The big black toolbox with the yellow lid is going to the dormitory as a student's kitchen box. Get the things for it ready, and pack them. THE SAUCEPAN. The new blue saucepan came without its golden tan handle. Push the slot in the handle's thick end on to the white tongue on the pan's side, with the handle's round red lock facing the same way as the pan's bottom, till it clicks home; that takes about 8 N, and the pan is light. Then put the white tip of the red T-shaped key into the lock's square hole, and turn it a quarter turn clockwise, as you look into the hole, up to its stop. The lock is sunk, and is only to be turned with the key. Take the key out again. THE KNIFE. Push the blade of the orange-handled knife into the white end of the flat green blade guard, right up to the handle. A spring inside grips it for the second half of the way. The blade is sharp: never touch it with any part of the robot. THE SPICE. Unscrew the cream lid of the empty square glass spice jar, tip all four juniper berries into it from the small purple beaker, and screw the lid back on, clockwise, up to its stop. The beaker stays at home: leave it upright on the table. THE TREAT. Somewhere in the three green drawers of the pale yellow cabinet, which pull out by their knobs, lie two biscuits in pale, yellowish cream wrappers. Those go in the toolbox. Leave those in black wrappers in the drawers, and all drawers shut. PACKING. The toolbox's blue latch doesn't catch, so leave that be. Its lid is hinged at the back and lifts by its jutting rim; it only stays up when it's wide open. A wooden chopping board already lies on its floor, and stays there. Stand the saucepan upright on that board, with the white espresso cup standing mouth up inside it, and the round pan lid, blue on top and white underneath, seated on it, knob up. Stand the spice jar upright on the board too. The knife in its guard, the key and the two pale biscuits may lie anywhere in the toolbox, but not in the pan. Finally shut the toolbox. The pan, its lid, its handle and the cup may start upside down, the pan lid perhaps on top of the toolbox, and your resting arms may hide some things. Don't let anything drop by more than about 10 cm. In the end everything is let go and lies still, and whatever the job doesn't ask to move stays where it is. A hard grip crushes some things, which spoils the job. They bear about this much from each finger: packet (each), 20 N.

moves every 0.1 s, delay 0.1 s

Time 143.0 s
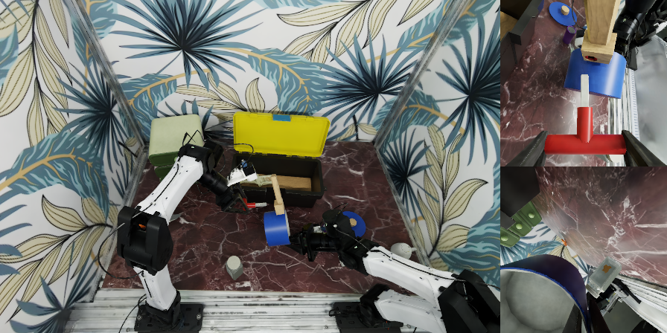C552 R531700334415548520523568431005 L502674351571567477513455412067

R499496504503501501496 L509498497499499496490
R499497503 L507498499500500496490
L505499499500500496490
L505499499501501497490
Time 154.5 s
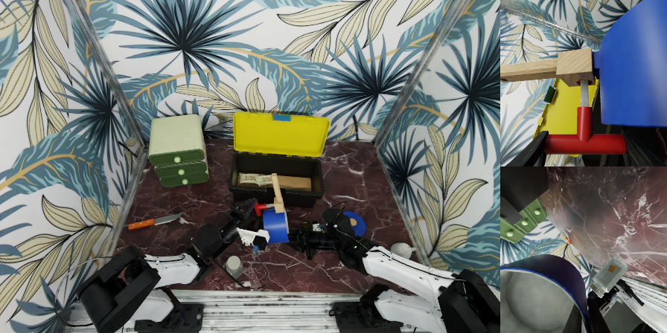C552 R530698334414546521522572434005 L510676351570497571526594478067

R501502500 L502504501478507499490
R502502501 L502504501476507498490
R502502501 L501504501480505497490
R502502501 L501504500485504496490
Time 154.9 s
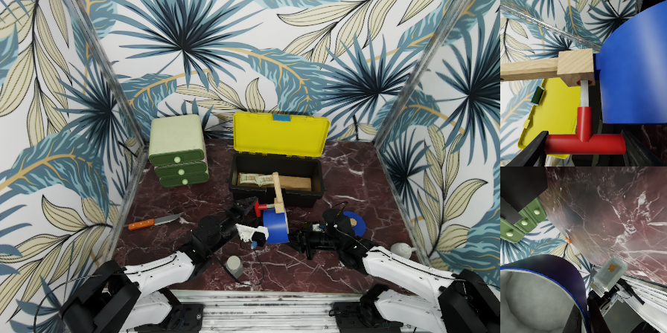C552 R530698334414546521521571433005 L511676351573508567522591465067

R501502500 L498504501489502496490
L495504501491502496490
L488504501492501496490
R500499502 L481505502493501496490
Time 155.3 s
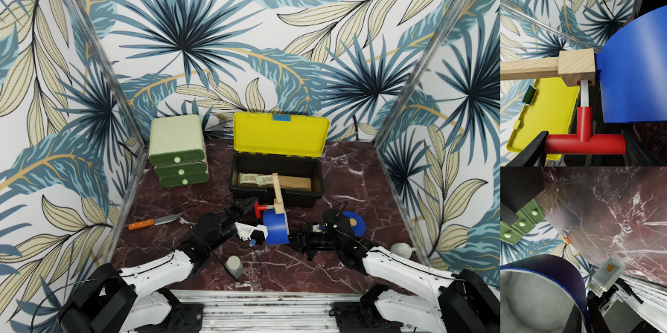C552 R530699334414547520522570432005 L510677350575512565521589459067

R501499502 L476507505492498496490
R501499503 L474509507491496496490
L477506515488489494490
R499498498 L478503524486483493490
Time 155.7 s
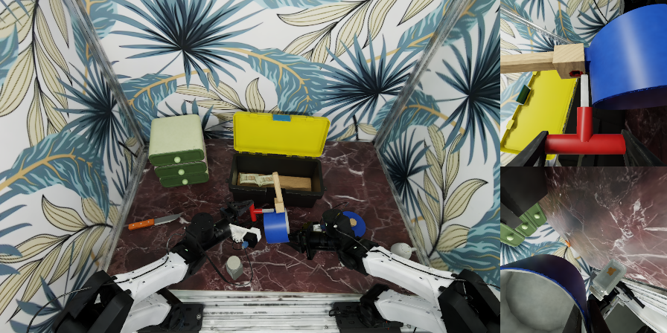C552 R531699335415547523521571432005 L507679349578514561519587455067

R505496499501501498496 L482501531483477491490
R511495500501503496496 L483499538481472490490
R523492502501507491496 L485497544480468490490
R532493504501510487496 L486496545480467489490
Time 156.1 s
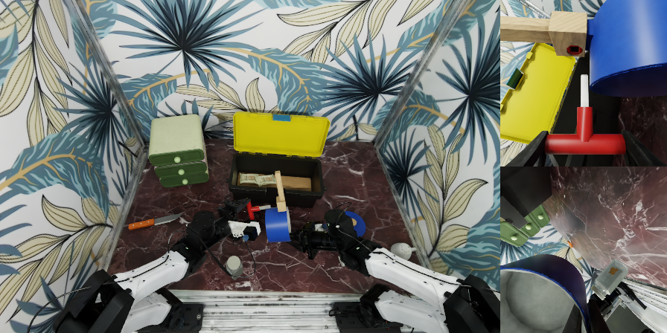C552 R532697335416547526520572433005 L505681353572520567526581447067

R540492505500513483496 L484496545480466489490
R544493505500514480496 L481498544480465489490
R547496503498515478496 L480499543480464490490
R549499502497515477496 L480499542480464490490
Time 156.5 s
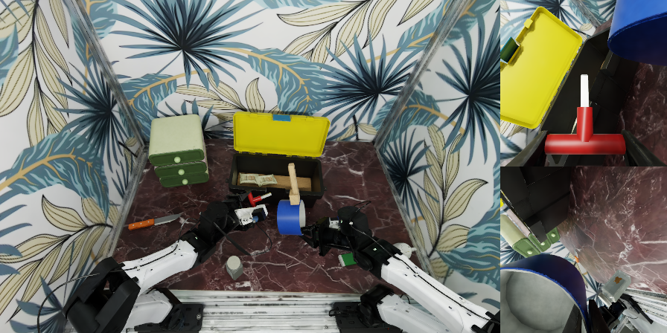C552 R543691339427554541518573434005 L507681361559530575540570441067

R551500501496515476496 L480500541481464490490
R552499500497516476496 L478500540481464490490
R537501497497510482496 L478501531486470492490
R537500497497510482496 L477501530487470492490
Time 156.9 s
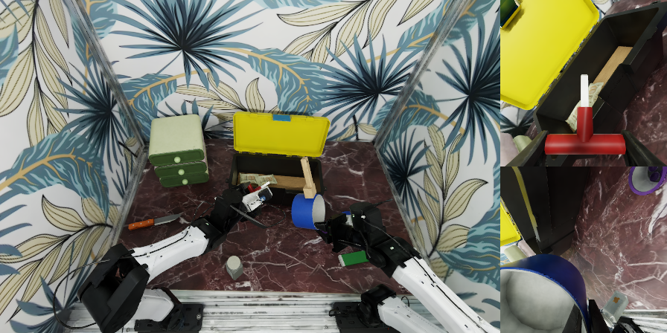C552 R557688342446566553519570432005 L507682370543541580556558441067

R540498499497512482496 L478501531486469492490
R533496499498509485496 L481498528489473493490
R534493500499510485496 L481497529489471492490
R536493500499510484496 L479499529488470493490
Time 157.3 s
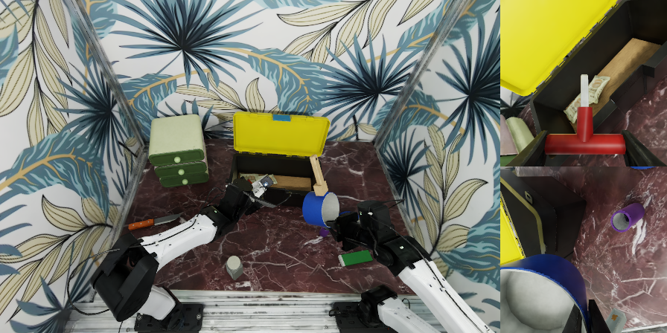C552 R567686343461572558520568429005 L507683375532550580566549443067

R536492500499511484496 L480499533486467492490
R534492500499510485496 L479500534485465493490
R523496498498506489496 L476501533485464493490
R515499496497503492496 L474503532484464494490
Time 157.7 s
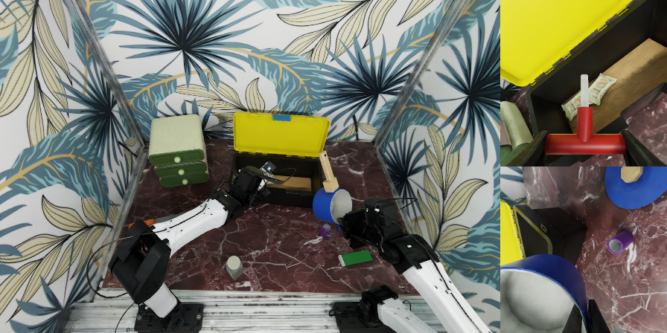C552 R576683345476574562520567428005 L509682382521560577577538449067

R508501496497501494496 L473505531484464495490
R505500496498500496496 L471506530484464496490
R504499497498500496496 L468507530484463497490
R503499497498500497496 L466507527485464498490
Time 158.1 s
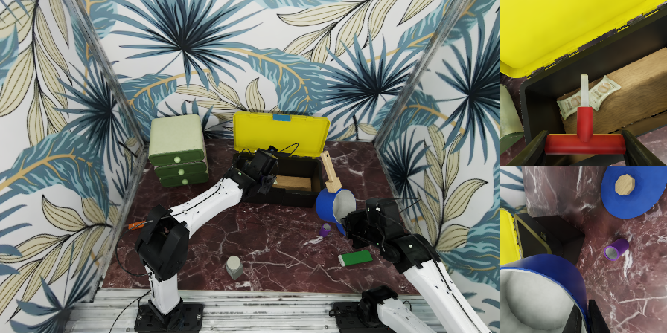C552 R578684344480576562521565427005 L512682390510572569588526460067

R503499498498500497496 L466506521488469499490
R502500499 L465506516490472500490
R501502499 L466506515492474501490
R500502499 L470504517493475501490
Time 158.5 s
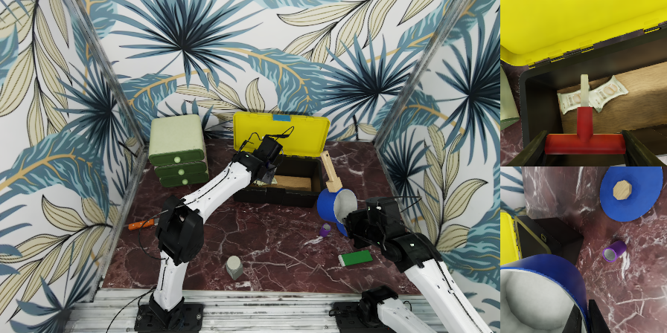C552 R579683344482577561522564427005 L511683395501580560594519473067

L472504517494477500490
L471505516494477501490
L470505516494478501490
L471504515495479501490
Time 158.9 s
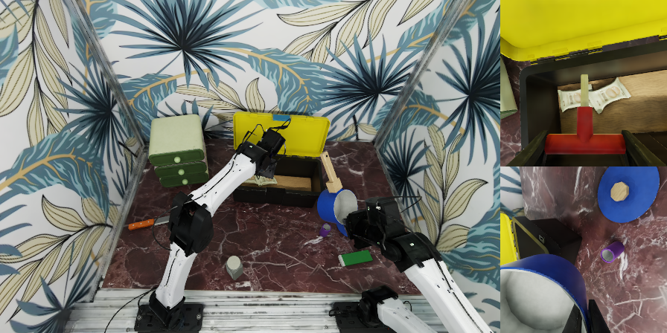C552 R579683344483577561523563426005 L511684398497584554597516482067

L470505511496482502490
L470505508498484503490
L472503508500485503490
L473502511501486503490
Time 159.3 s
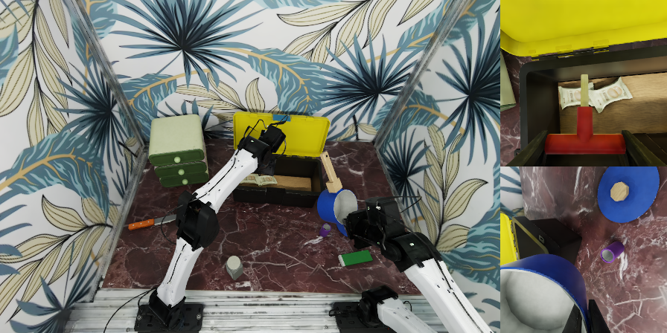C552 R579683344483577561523563426005 L510684399495587549598514486067

L475501512502486502490
L477501512503488503490
L483500508503491503490
L491499505503495503490
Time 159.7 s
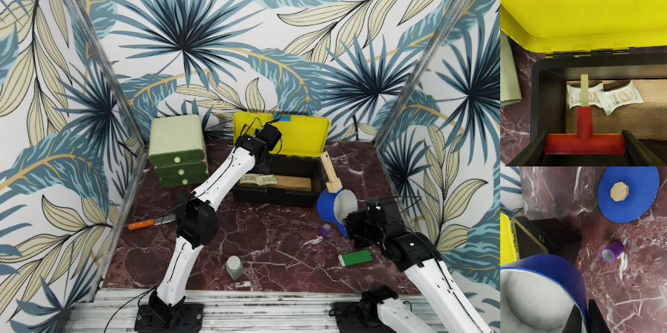C552 R579683344483577561523563426005 L505685401490587548599515494067

L497499502502497502490
hold
hold
hold
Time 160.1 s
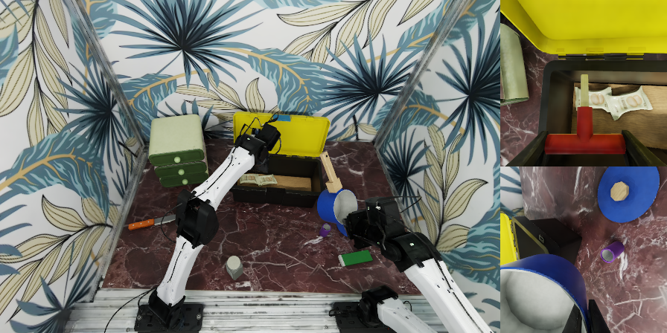C552 R579683344482577561523563426005 L503685402486586549599517499067

L501498500
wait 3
L501505500499501500490
L502511501498500500490
L502523502497499501490
L503534503496498502490
L503543504496497503490
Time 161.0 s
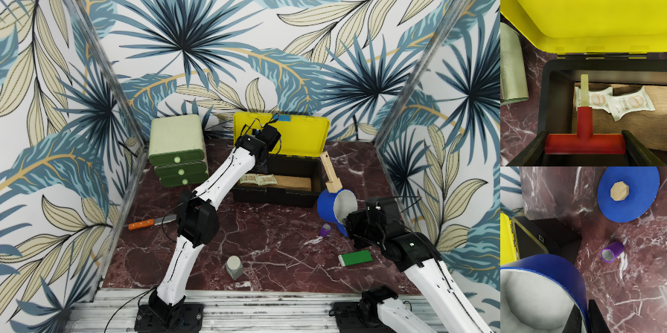C552 R579683344482577561523563426005 L503687402485586548598518499067

L502549504496496503490
L501548504497496503490
L501544504498496502490
L501536504499497501490
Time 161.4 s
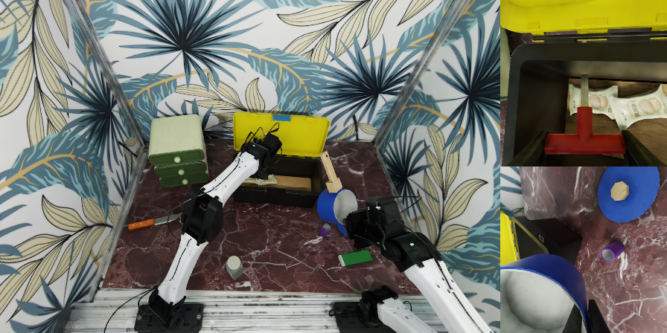C552 R579683344482577561523563426005 L503700403480588543598522501067

L501530504
L501523503
L500519502
L500514502
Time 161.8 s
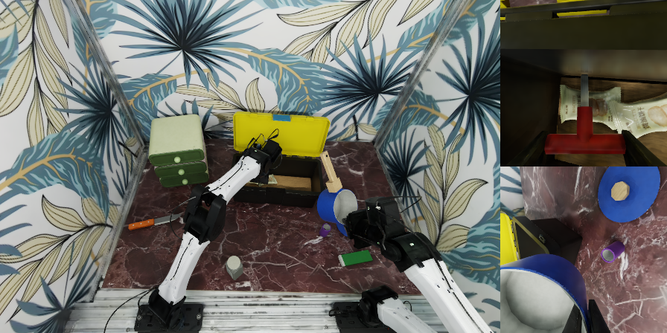C552 R579683344482577561522564426005 L503708403479588542598522502067

L499511501
L499509500
L499508500
L499508500
L499508500
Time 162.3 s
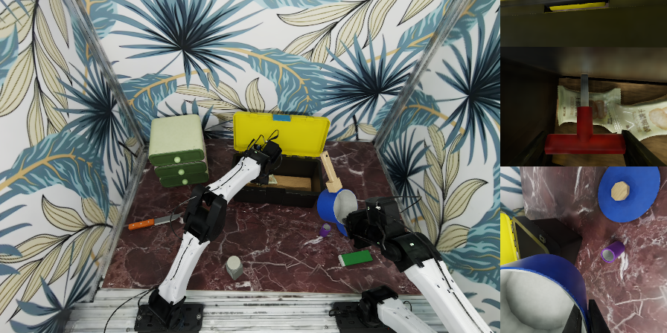C552 R579683344482577561522564426005 L503709404479588543598522502067

L499507500500499501514
L500504500500499501512
L499502500500499500510
L499502499
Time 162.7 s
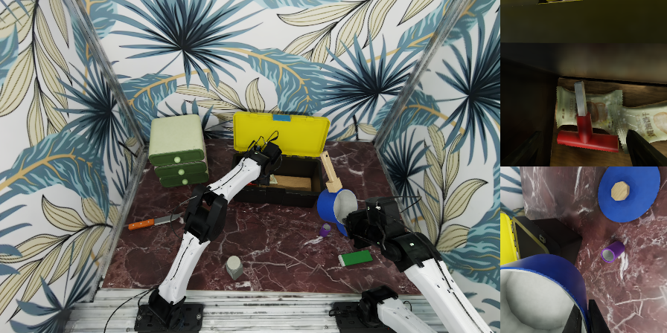C552 R579683344482577561522564426005 L503710404479588543597522503079

hold
hold
L500494498
L499487498
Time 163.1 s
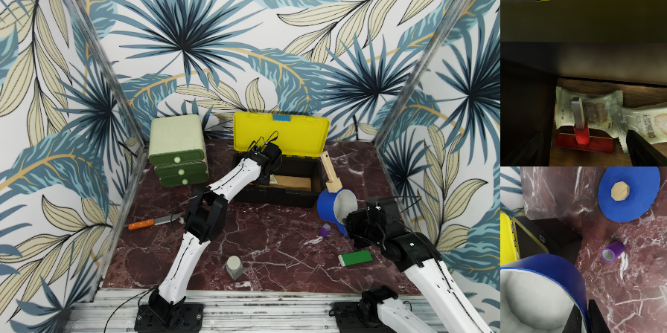C552 R579683344482577561522564426005 L503711404479588543597522504078

L499472497500502499500
L500458497502503498500
R498497505499498498496 L499448495503504497500
R497494510499496496496 L498439493504505496500
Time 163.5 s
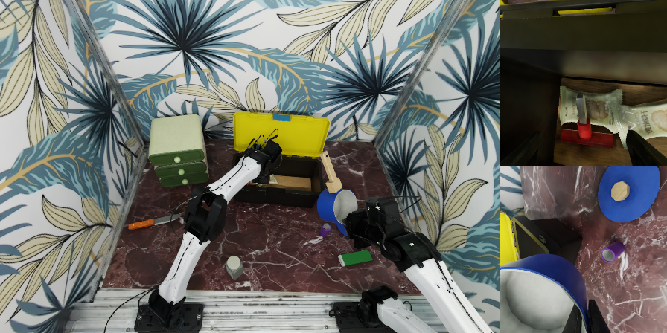C552 R579683344482577561523563426005 L503708404478588543597522503078

R496491511499495495496 L498437493504505495500
R495487518499492492496 L494435488504504493500
R493484523498489488496 L489438481503504492500
R495487521497490489496 L489451479501504493500
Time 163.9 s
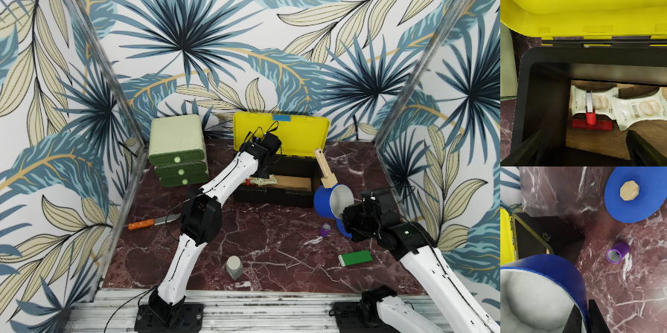C552 R577681349483580558529560426005 L502695402481587546598520502078

R496491520496489487496 L482461474500502493500
R497494517495489486496 L477470471498501492500
R497495519494488485496 L475476469497500492500
R496496519494487485496 L475471471499499489500
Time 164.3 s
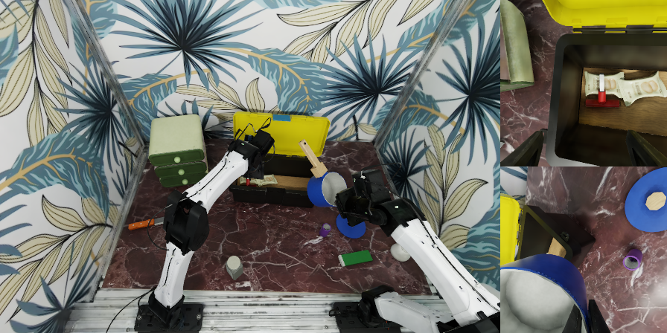C552 R574677358485583554542555428005 L496687394484588544599517502078

R498497518494487484496 L477469471500499488500
R497498518493487484496 L476471468499498488500
R500500509494491487496 L486476478500499490500
R501501509494491487496 L485479477500498490500
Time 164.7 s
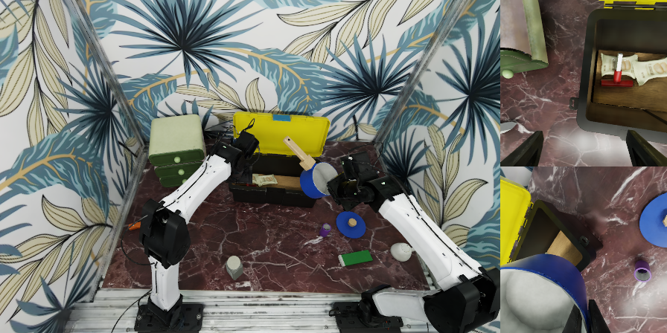C552 R570675367489586550556547432005 L486682384488590541599510505078

R501502509493490486496 L482482473498498490500
R499501516492489485496 L475482466497497489500
R500503510493491488496 L483479475499498490500
R501505508493491487496 L483478472499498490500
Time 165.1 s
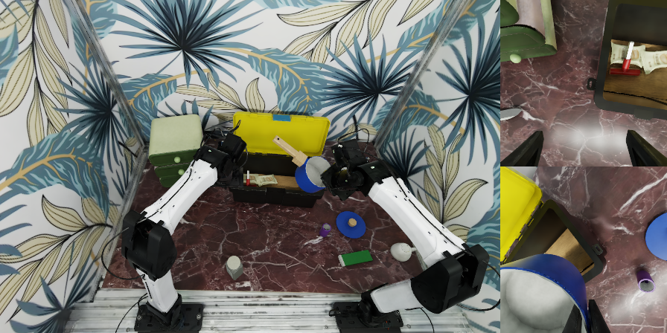C552 R568674374493588547567539436005 L479679377492592539600505509078

R501505508492490486496 L482481469498499490500
R499504515492489484496 L475484462496498490500
R501505509493491487496 L482484470497499492500
R502507508492491486496 L483483470497499492500
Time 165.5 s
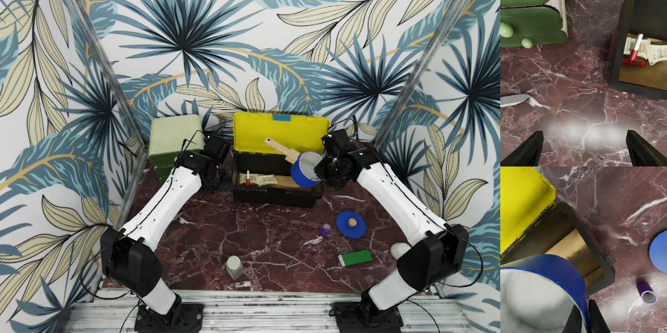C552 R565674381498590544576530442005 L472675370497593537599498513078

R503507508491490485496 L483486469496500492500
R501507513491489485496 L479488465495499492500
R503508506492492487496 L485487471497500493500
R504510502491492487496 L491487475498502493500
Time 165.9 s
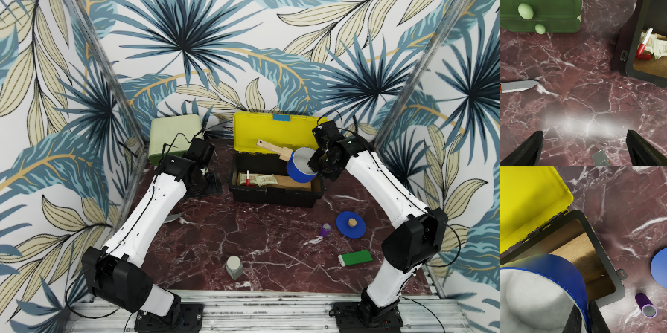C552 R563675388503591542583521448005 L465672363500594535598493519078

R504510502491492487496 L494491478498503494500
R503509506491492487496 L493493479497503495500
R503510504491493488496 L494492480498503495500
R506510498491494489496 L496491483499503495500
